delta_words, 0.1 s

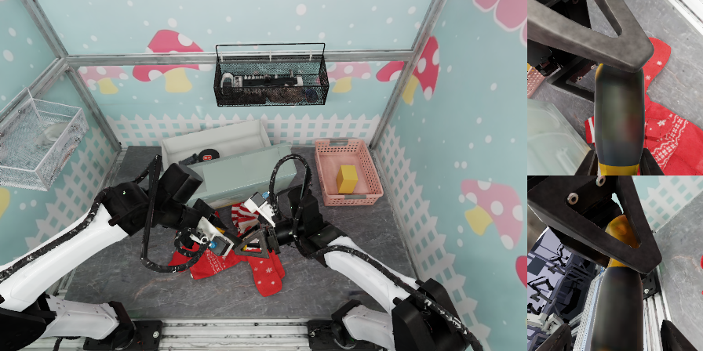R -55 622 275, -96 11 -27, -8 78 62, 64. L -108 612 306, 58 81 11, -52 47 -71, 29. Camera 881, 0 78 62, 100 0 0

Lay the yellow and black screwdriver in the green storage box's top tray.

R right 19 away 5 tipnear 1 open 1 L left 1 up 4 near 1 cw 1 close 18
